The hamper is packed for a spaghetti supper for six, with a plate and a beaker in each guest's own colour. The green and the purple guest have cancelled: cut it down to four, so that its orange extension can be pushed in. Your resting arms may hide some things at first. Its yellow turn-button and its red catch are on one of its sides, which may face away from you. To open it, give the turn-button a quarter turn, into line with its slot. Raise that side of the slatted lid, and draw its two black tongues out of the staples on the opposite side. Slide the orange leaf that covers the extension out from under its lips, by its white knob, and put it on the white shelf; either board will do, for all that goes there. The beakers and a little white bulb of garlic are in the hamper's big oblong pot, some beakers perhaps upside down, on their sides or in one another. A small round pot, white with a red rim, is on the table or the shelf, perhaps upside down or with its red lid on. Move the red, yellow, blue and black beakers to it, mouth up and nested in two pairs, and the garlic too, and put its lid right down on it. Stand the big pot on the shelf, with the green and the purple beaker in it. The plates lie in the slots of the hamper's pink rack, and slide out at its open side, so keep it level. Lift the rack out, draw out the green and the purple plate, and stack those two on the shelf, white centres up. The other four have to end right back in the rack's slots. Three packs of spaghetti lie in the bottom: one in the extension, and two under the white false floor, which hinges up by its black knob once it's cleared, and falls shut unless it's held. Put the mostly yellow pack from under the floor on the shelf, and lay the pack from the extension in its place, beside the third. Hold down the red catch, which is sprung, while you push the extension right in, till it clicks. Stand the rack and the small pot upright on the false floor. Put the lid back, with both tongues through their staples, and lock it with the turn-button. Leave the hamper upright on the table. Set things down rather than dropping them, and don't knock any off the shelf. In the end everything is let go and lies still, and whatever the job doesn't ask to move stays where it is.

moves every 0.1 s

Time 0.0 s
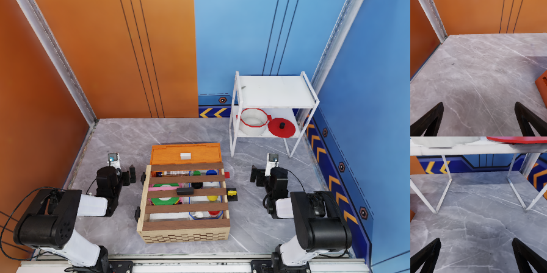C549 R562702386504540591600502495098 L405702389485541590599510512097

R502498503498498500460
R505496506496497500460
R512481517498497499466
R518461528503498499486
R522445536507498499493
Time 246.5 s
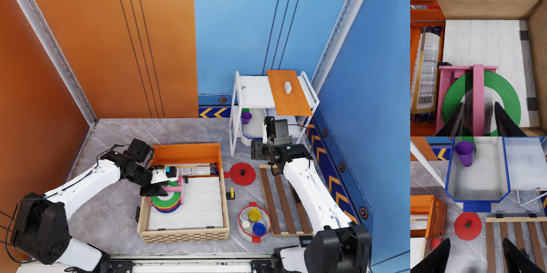C549 R552665383499574567600501500072 L461690353557582501502500400041

hold
hold
L499499500499500501460
L500499499499500501460
L500499500500500501483
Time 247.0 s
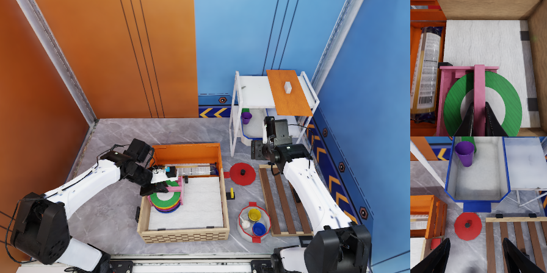C549 R552665383499574567600501500072 L461690353557582501502500400014

L499499500500500501488
L499499500500500500487
L499499500500500500487
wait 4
R491500499499499507460 L499488494497500501490
R482500498497499514460 L497476489495501501490
R472499497496498521467 L499462491496501500490
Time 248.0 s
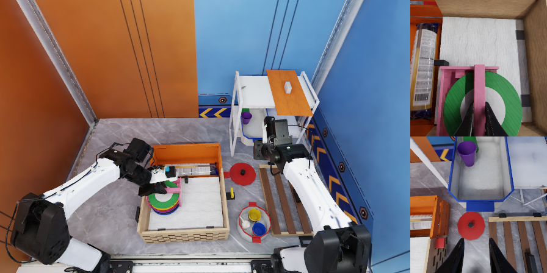C549 R550666383495575566600508499030 L460688351555584497503495400014

R466497497496498525487 L502451497
R472496498497498520493 L504459500502501496490
R470491501498497521500 L505461503503499496490
R467487503499497523500 L505461505502497496490
R465486505500497524500 L509458519504492496490
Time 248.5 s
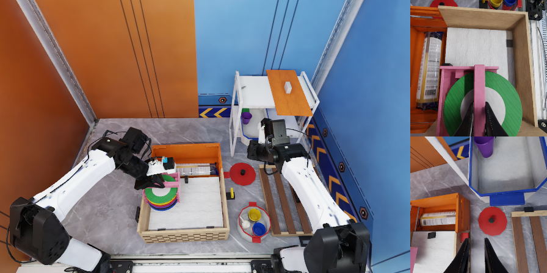C549 R541666382478575562596529499020 L460676351555584496503493400014

R465483506501497524500 L512458533506487496490
R469482507502497521500 L513469537505485497490
R469485506501497522500 L514478541502483498490
R468486504501497522500 L516480544501481497490
R472488503501497520500 L516480541502484496490
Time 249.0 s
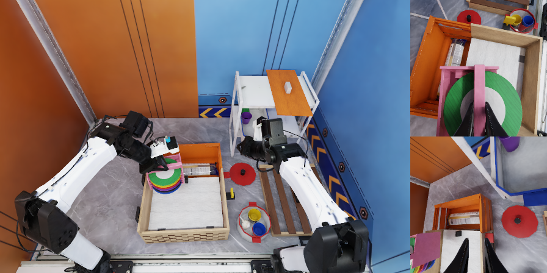C549 R530662383457566561584554500020 L464665364554584508523495403014

R470491502500496521500 L517477543504483496490
R467492501499496523500 L519475545505483495490
R463490500498495526500 L520474547506483495490
R461489500498495528500 L519475546505483495490
R462487500499495528500 L516476544506483495490
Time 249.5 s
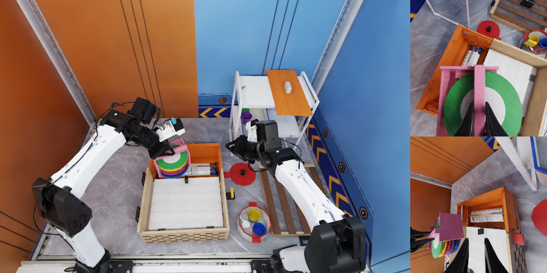C549 R518661382439555558566575499020 L469660377552583518541494409014

R462486500499495529500 L514475541506482495490
R463485500499495528500 L511476537505480495490
R464484501500495528500 L509475535505478495490
R467486501500496525500 L506476533505477495490
R471487502501497523500 L503476531505477495490
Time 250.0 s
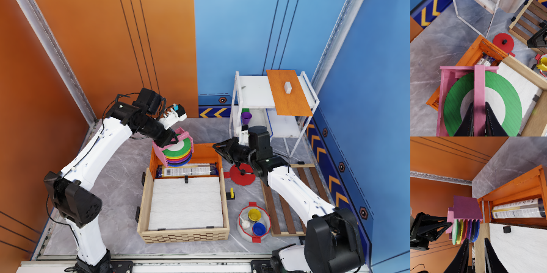C549 R506661381424537554541591496020 L471656387547583529562492422014

R475487502502498521500 L501479529505477496490
R478487502502498520500 L500481527505477496490
R480487501502498518500 L499484525505478497490
R482487501502498516500 L499485523504479497490
R484487500503498514500 L499486522504481497490
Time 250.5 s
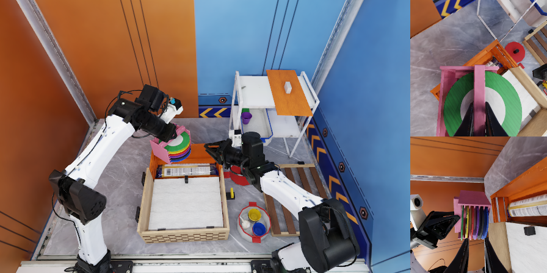C549 R498660382418522552522597492020 L469655391538585536579491440014

R485488499503498513500 L499486521505482498490
R487490499503498512500 L502487519505487497490
R489491499503498510500 L506487517506492497490
R493492500504499507500 L507486516507495496490
R496495500503499505500 L507485515508497497490
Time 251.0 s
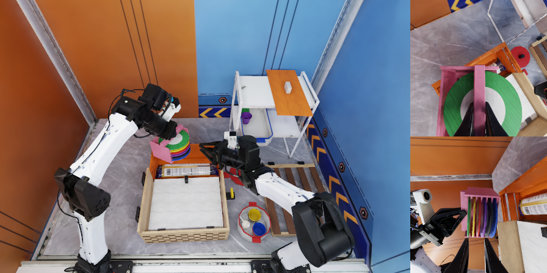C549 R493659381415514551511599491020 L468655393533587537586489450014

R496499499503499503500 L507484514508498497490
R496504499502499502500 L507484514509498497490
R496506498501499501500 L507485515509498496490
R498504499 L507485514509499496490
L506486514509499496490
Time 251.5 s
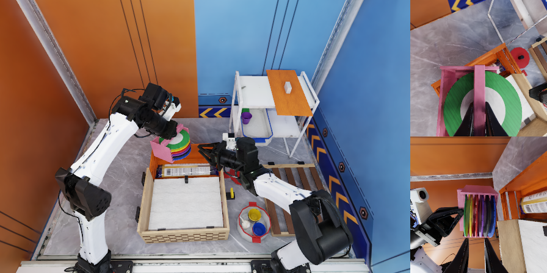C549 R492661381414513550509599490020 L469655393533587538586489451014

R500499501503500500500 L506486513508499497490
R500499501503500500500 L505488510507500497490
R500499501503500500500 L503491507505500498490
R500499500503500500500 L502495504503500499490
L500497501
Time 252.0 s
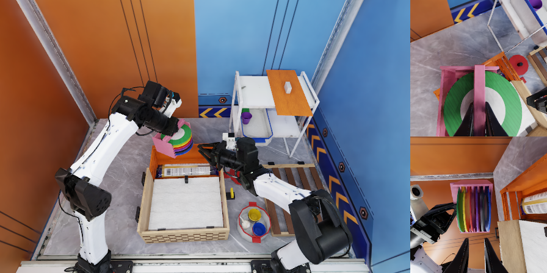C549 R492660381414512550509599491020 L470652396535583544586490450014

hold
hold
hold
hold
hold
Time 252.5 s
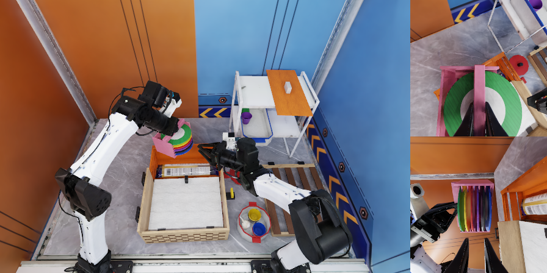C549 R492660381414511550509599493020 L470652397535583544586490451014

R499498506498501500488
R499496512496502500488
R498489516497503500495
R498480519499503501500
R497474519501503503500
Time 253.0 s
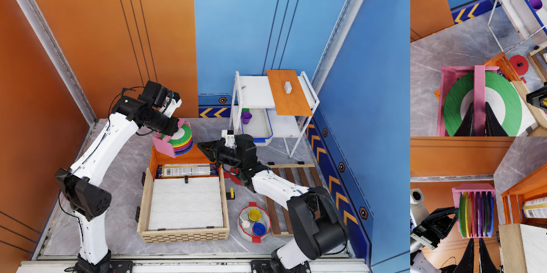C549 R491658384415512552509599492007 L470652397535583544586490451014

R497476518501503503500
R496484516499503502500
R495488514499502502500
R495490510498502502500
R494492509498501502500
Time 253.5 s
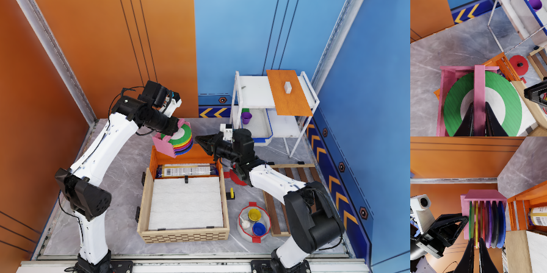C549 R489656389416510553508600494007 L470652397535583544586490451014

R493491508
R494490507
R494489506
R494489506
R495489506
